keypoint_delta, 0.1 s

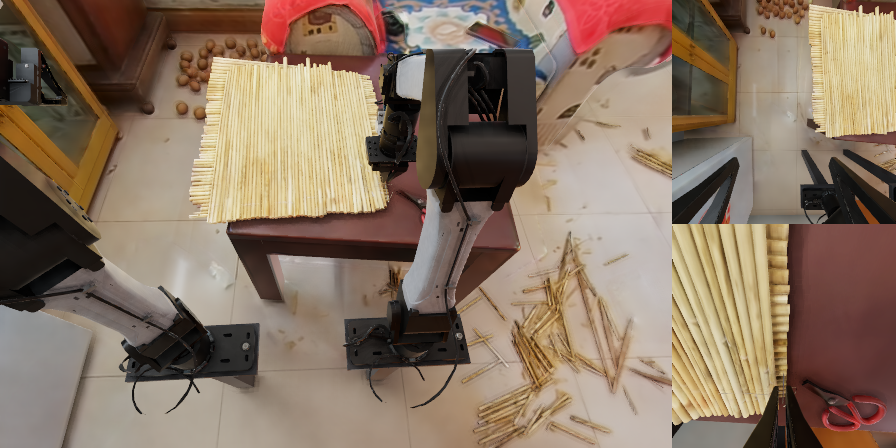R 124 584 449, -1 100 -2, 100 1 7, 9. L -403 323 366, -2 89 46, 100 -1 4, 95. Camera 620, 3 87 49, 100 -3 0

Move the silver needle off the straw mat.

R500500500505500501496500500
